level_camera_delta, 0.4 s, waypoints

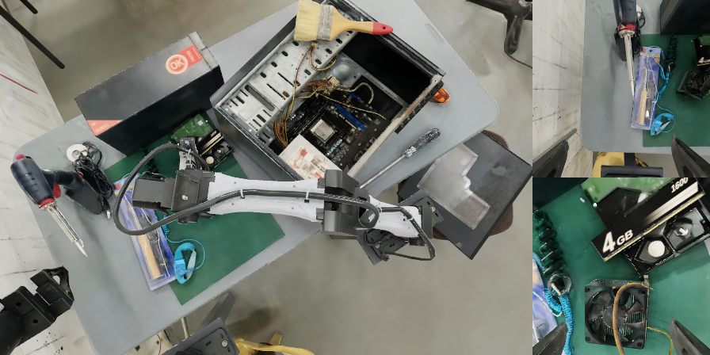R -177 715 129, -21 92 32, 97 16 15, 92. L -359 483 -79, -25 89 39, 84 1 54, 92. Camera 796, 0 98 20, 100 0 0

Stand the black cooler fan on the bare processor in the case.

R491555493499499496500
